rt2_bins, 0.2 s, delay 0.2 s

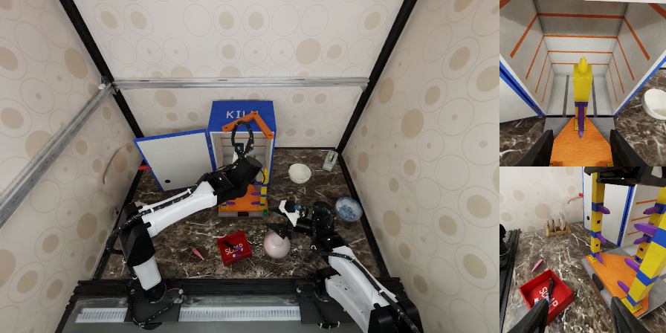R 209 -119 191, 37 91 -20, 92 -39 -4, 59. L 379 -7 279, 88 -3 -47, -2 -100 3, 55. Camera -145 -36 907, 64 0 -77, -1 -100 0

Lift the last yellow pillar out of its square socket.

0 129 128 127 127 129 128 93 132 128 126 128 128 128 105
